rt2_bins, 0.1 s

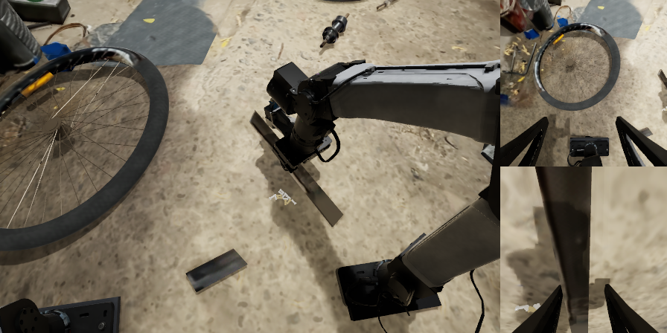R 276 -179 15, 1 -5 -100, 45 -89 5, 59. L 270 354 311, 47 -1 -88, 1 -100 2, 95. Camera 45 -5 546, 39 -11 -91, -14 -99 6

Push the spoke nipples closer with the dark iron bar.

0 128 128 140 128 128 128 96 128 128 128 128 128 128 0
